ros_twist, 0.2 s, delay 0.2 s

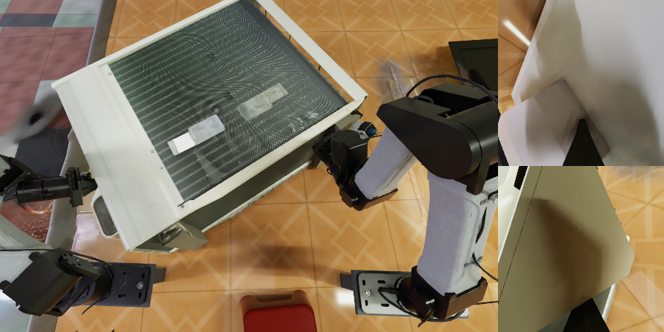R 379 -200 254, 81 5 -59, -40 -68 -61, 0. L 255 439 194, 30 -83 -46, 84 0 55, 0. Camera 54 0 887, 36 2 -93, 3 -100 -1

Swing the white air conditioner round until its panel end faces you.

right_twist: {linear: {x: 0.000, y: -0.005, z: 0.001}, angular: {x: 0.00, y: 0.00, z: 0.00}}
right_gripper: {position: 0.000}
left_twist: {linear: {x: -0.004, y: -0.002, z: -0.004}, angular: {x: 0.00, y: 0.00, z: 0.00}}
left_gripper: {position: 0.000}
